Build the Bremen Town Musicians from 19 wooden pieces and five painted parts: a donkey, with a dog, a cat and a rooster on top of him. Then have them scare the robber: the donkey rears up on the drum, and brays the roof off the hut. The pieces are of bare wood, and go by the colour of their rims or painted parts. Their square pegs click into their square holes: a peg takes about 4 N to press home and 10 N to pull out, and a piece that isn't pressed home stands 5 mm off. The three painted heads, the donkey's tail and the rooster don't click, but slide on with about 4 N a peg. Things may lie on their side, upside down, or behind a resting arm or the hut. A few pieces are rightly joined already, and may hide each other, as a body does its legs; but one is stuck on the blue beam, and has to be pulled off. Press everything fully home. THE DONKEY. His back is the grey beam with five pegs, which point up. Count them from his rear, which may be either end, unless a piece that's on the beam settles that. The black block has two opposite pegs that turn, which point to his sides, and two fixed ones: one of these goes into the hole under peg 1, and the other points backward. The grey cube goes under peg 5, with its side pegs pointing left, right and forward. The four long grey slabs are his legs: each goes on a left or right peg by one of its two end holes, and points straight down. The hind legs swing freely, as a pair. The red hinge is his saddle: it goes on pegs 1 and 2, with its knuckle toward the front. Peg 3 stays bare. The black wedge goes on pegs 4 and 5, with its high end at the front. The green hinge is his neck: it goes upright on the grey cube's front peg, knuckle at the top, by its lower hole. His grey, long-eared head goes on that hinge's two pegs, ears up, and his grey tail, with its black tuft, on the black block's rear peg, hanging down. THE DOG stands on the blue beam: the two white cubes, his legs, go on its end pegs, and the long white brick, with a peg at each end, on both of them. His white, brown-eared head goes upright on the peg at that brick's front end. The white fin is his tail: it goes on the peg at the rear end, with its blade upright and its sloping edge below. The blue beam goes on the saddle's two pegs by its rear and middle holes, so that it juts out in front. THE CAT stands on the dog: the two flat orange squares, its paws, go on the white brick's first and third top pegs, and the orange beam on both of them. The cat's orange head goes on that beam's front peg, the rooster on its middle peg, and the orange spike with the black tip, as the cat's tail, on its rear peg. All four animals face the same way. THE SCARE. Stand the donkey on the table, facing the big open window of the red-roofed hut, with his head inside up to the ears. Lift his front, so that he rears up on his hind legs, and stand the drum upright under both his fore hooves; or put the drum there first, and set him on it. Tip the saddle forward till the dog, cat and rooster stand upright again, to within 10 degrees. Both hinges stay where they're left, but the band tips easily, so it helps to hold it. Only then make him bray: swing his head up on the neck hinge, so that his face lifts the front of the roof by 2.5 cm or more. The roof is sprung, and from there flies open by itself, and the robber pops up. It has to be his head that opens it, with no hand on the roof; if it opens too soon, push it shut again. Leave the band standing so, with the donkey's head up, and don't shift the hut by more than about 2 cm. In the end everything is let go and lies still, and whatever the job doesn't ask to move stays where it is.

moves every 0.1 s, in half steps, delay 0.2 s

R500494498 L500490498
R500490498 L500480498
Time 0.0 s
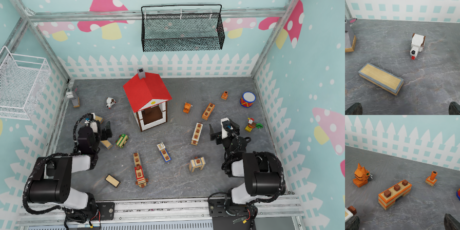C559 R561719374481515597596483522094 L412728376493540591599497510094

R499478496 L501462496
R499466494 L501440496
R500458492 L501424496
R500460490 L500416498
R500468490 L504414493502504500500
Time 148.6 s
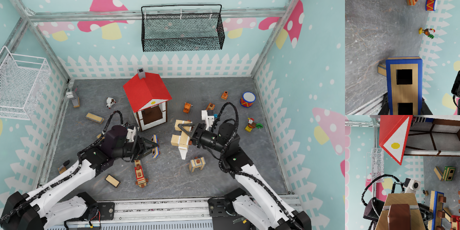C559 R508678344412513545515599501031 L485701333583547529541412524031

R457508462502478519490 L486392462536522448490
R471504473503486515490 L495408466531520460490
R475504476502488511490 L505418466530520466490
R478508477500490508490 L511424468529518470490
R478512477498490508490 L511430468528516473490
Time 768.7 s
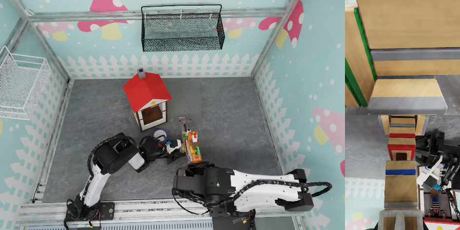C559 R525692315493574567401505485031 L522738345597518515515500401030

R521522488500500500490 L498508498
R516518491 L498508500
R510516494499500496490 L498506498
R507514497499500494490 L498508498
R502510498499502496490 L498508498
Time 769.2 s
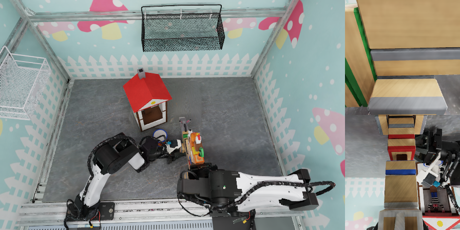C559 R527693314489571570401500484031 L522738345597518515515500401030

R502510498 L498508498
R504512499499502494490 L498508498
R505512497497500493490 L498508498
R505512497497500493490 L498508498
R505512497497500493490 L498508498
R507512497497500493490 L498506500
R507512497497500493490 L498508498
R505512497497500493490 L498506498
R503512495493500496490 L498506498
R502514492488500497490 L498508498
R500514490484498499490 L498506498
R499514487482498500490 L498506498
R498518481480496498490 L498506498
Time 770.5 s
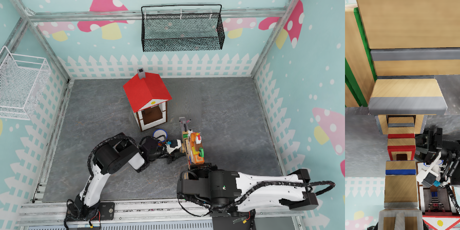C559 R527693315489571570401499485031 L522738345597518515515500401030

R498522473479496493490 L498506498
R496522471479494493490 L498506500
R496522471481496494490 L498506498
R498522473480496496490 L498508498
R498524471480496496490 L498506498
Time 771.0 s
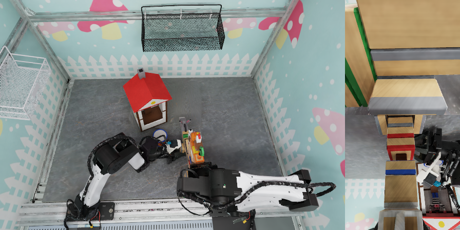C559 R526693315489572569401499485031 L522738345597518515515500401030

R498524473480496496490 L498508498
R498526471480496496490 L498506500
R500530473483496494490 L498506498
R502534474488496491490 L498508498
R503534476492498490490 L498506498
R502526480496498491490 L498506502
R503522484493500494490 L498506502
